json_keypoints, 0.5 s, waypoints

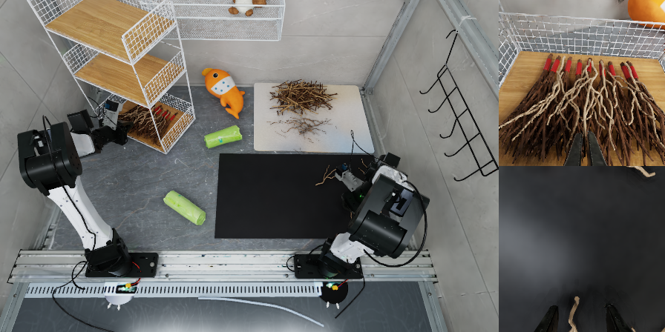R 203 -405 21, 14 7 -99, 48 -88 0, 38. L 486 369 63, 79 -42 -46, -45 -89 5, 4. Camera -173 -47 891, 51 -2 -86, 0 -100 3
{"right": {"points": [186.0, -414.0, 140.0, 188.8, -379.5, 21.4, 216.6, -430.9, 21.6]}, "left": {"points": [391.8, 419.7, 118.1, 480.7, 358.8, 63.9, 491.3, 379.9, 62.8]}}

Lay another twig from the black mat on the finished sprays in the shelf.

{"right": {"points": [182.3, -410.8, 133.7, 183.6, -380.8, 14.9, 207.5, -424.4, 14.6]}, "left": {"points": [401.3, 423.3, 118.6, 492.0, 362.0, 66.2, 506.8, 394.6, 66.0]}}
